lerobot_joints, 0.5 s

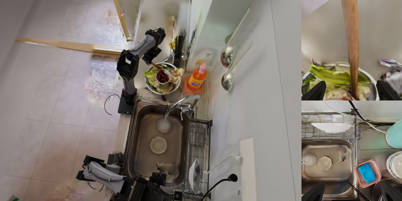R joints -12 76 100 -85 -5 -11, 273 -273 527, 47 0 -88, 0 -100 0, 92. L joints 65 94 81 -75 -4 -87, 111 509 354, -8 5 -100, 47 88 1, 84. Camera 203 -189 1428, -5 35 -94, 99 14 0
{"right_j1.pos": -12.4, "right_j2.pos": 76.2, "right_j3.pos": 99.5, "right_j4.pos": -85.0, "right_j5.pos": -5.0, "right_j6.pos": -11.1, "right_grip.pos": 100, "left_j1.pos": 64.6, "left_j2.pos": 94.2, "left_j3.pos": 80.7, "left_j4.pos": -74.8, "left_j5.pos": -4.4, "left_j6.pos": -87.0, "left_grip.pos": 91}

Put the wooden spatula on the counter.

{"right_j1.pos": -12.4, "right_j2.pos": 76.2, "right_j3.pos": 99.5, "right_j4.pos": -85.0, "right_j5.pos": -5.0, "right_j6.pos": -11.1, "right_grip.pos": 100, "left_j1.pos": 66.5, "left_j2.pos": 96.5, "left_j3.pos": 83.3, "left_j4.pos": -77.0, "left_j5.pos": -4.9, "left_j6.pos": -90.4, "left_grip.pos": 90}
